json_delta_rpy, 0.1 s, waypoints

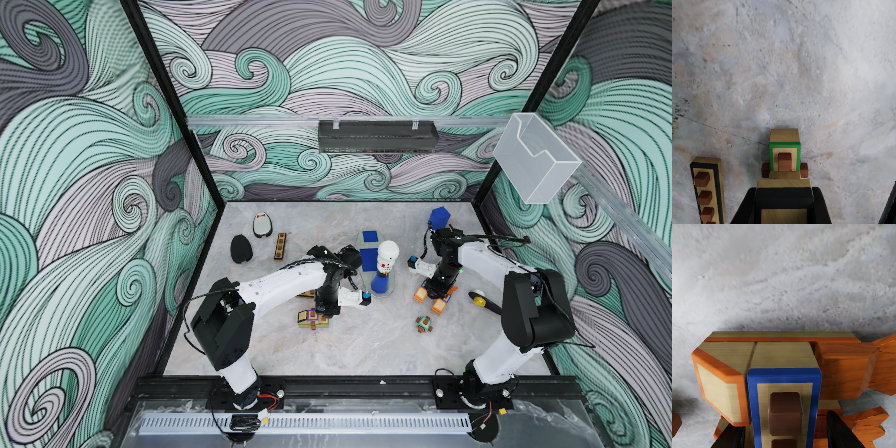R 288 -264 46, 2 0 -100, 77 -64 1, 48. L 197 84 100, 1 0 -100, -100 -1 -1, 31. Camera -138 68 869, 66 -1 -75, 0 -100 0

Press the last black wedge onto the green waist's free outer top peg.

{"right": {"position": {"x": -0.1, "y": -0.2, "z": -0.3}, "rotation": {"roll": 0.1, "pitch": 0.2, "yaw": 0.2}, "grip": 0.48}, "left": {"position": {"x": -2.3, "y": 8.8, "z": -6.8}, "rotation": {"roll": 0.3, "pitch": 0.3, "yaw": -1.2}, "grip": 0.00}}
